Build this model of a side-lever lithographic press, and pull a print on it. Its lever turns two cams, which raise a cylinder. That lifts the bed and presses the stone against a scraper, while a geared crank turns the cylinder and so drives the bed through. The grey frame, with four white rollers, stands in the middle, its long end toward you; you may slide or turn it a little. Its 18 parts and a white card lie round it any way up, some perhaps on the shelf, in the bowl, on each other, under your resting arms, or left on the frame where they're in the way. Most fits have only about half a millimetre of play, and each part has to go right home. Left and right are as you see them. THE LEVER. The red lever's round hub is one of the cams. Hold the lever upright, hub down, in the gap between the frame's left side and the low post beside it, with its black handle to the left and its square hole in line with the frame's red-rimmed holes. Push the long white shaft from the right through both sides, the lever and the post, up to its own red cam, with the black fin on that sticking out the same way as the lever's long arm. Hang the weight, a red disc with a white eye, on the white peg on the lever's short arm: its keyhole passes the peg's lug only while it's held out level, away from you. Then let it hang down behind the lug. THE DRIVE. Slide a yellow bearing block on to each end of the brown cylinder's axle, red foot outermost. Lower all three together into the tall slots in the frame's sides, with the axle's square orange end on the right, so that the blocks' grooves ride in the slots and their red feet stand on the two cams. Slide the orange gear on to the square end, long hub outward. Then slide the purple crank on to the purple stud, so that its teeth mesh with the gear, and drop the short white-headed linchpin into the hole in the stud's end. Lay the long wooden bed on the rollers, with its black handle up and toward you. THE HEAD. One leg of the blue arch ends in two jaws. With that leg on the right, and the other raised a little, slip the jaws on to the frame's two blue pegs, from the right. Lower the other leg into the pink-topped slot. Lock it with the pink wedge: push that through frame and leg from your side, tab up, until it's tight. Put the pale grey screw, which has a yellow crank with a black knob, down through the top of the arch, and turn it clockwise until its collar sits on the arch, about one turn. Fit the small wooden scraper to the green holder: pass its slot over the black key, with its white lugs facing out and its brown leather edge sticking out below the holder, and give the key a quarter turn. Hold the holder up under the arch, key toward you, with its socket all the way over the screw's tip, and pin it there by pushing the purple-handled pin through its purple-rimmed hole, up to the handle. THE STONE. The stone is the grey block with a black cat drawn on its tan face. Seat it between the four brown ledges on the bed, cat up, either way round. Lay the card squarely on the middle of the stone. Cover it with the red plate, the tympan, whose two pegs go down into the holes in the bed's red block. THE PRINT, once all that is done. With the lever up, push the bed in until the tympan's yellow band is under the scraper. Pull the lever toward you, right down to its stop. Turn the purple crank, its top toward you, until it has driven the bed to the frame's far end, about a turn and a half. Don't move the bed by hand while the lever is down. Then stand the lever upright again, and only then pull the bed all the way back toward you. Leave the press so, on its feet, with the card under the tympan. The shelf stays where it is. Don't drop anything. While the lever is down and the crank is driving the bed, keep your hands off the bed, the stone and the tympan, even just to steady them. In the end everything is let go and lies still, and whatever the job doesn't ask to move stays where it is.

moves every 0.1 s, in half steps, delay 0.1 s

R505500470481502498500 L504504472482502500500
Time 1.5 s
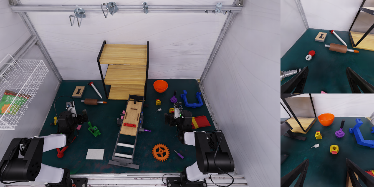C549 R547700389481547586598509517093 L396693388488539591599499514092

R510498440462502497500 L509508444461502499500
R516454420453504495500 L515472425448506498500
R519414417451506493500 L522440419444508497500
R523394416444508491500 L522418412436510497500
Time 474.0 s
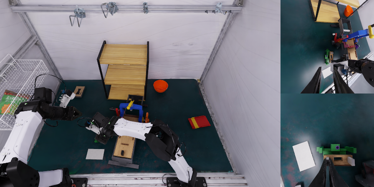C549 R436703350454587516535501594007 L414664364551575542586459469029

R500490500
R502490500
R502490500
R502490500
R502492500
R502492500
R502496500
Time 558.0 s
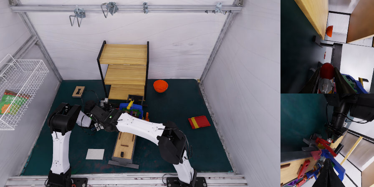C549 R459679367495574567463437568000 L460703403590511543505401513034

L502528491463506511490
L500532490451504512490
L501522494453502511490
L501512498461500509490
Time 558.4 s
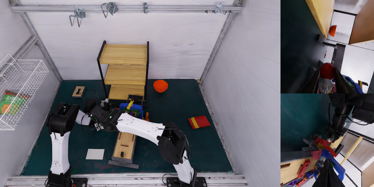C549 R459679367495574567463437568000 L460704403590518539508404526034

L501510498471500509490
L501506498481500507490
L500506498487500505490
L500504498491500504490
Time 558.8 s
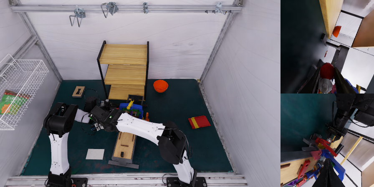C549 R459679367495574567463437568000 L460705403590523537510406534034

L500504498491500504490
L500504498493500504490
L500504498493500504490
hold
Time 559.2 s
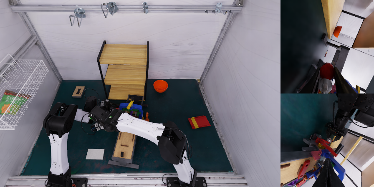C549 R459679367495574567463437568000 L460705403590525536511408537034

hold
hold
hold
hold
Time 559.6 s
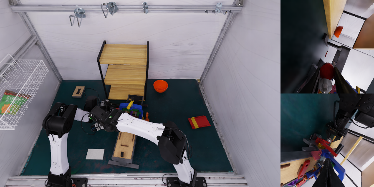C549 R459679367495574567463437568000 L460705403590526536511408538034

hold
L502502500502500500521
L502500500503500497521
L502500500503500497519
hold
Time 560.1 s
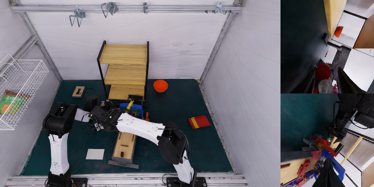C549 R459679367495574567463437568000 L461705403590526536512408537053

hold
hold
hold
hold
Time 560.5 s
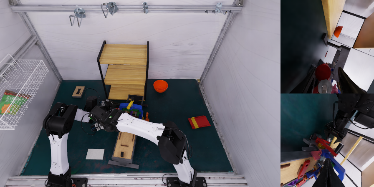C549 R459679367495574567463437568000 L461705403590525537511407536053

hold
L501504498
L501504496
L501504496
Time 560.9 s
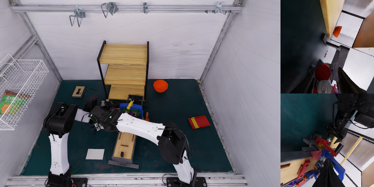C549 R459679367495574567463437568000 L461705403590524537510407535053

L499504496
L499504496
L500504498
hold
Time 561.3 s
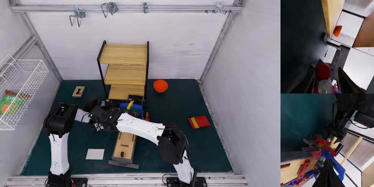C549 R459679367495574567463437568000 L461705402590524536510407536053

hold
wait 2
L488498495
L479494489500502500500
L470494485
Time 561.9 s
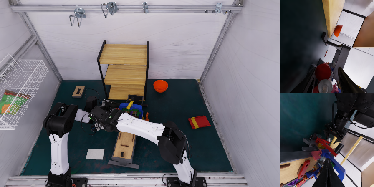C549 R459679367495574567463437568000 L460706401590524535510408537053

L466488486500500502500
L464476486501500506500
L463464484504502507500
L450458479508504517536
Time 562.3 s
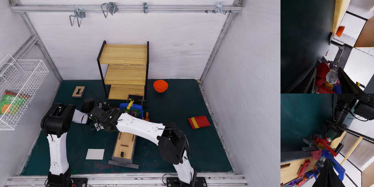C549 R459679367495574567463437568000 L455706399590526535511409539053

L438466472508504527536
L406480475516508552519
L382490481523510573500
L357492513533510589500
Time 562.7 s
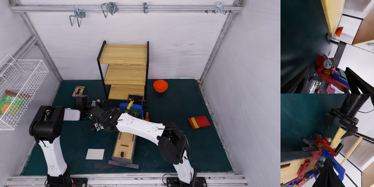C549 R459679367495574567463437568000 L442701399585538537528409531089

L346494535540510599500
L342502554541510601500
L344506564539508602500
L347516575536506598500
